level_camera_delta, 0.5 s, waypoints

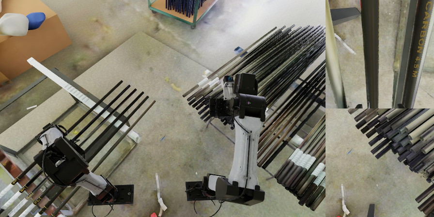R 239 656 384, -1 87 48, 100 -1 3, 95. L -423 928 261, 14 99 -9, -80 16 58, 34. Camera 978, -1 86 50, 100 1 0

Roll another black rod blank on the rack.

R500500500 L509551493491500487502
